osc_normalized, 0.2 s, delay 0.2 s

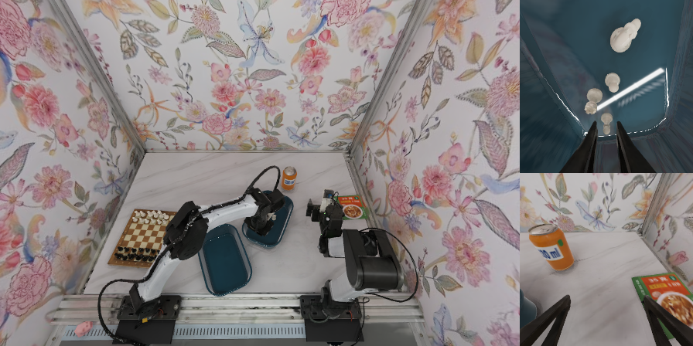R 369 -328 89, 94 -10 -34, -9 -99 4, 95. L 268 -63 26, 2 -1 -100, -60 -80 -1, 26. Camera -120 -60 882, 63 -1 -77, 0 -100 1

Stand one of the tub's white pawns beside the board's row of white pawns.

[0.000, 0.000, 0.000, 0.000, 0.000, 0.000, -1.00, 0.000, 0.000, 0.000, 0.000, 0.000, 0.000, 0.67]
